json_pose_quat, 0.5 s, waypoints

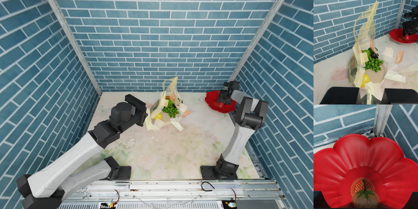R 500 -482 57, 58 -24 -78, -36 -93 2, 44. L 230 116 268, 76 -55 -36, -59 -81 -1, 6. Camera -125 66 787, 64 -1 -77, 0 -100 1
{"right": {"position": [0.500, -0.482, 0.057], "rotation": [0.068, 0.928, -0.169, 0.325], "gripper": 0.044}, "left": {"position": [0.230, 0.116, 0.268], "rotation": [0.173, 0.782, -0.257, 0.540], "gripper": 0.006}}

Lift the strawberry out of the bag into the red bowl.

{"right": {"position": [0.520, -0.487, 0.049], "rotation": [0.057, 0.919, -0.159, 0.357], "gripper": 0.024}, "left": {"position": [0.230, 0.116, 0.269], "gripper": 0.000}}
